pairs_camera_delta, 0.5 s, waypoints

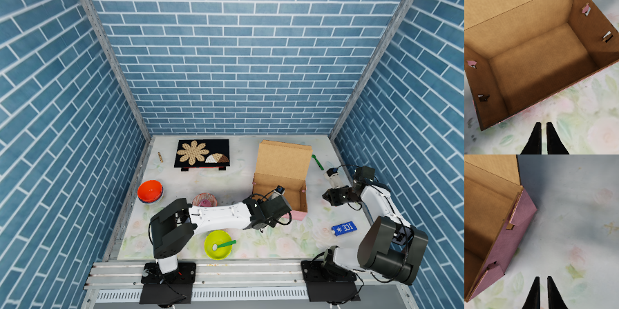R 412 186 864, -30 25 92, 93 -14 34, 9. L 154 226 808, 33 10 94, 81 48 -34, 7. Camera 889, 1 -64 -77

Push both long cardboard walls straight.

R: position x=+0 y=-42 z=+32 rotation rx=+19.8 ry=-18.1 rz=-8.9 grip=-1 | L: position x=+49 y=+30 z=+5 rotation rx=+19.1 ry=+14.6 rz=-7.0 grip=-7
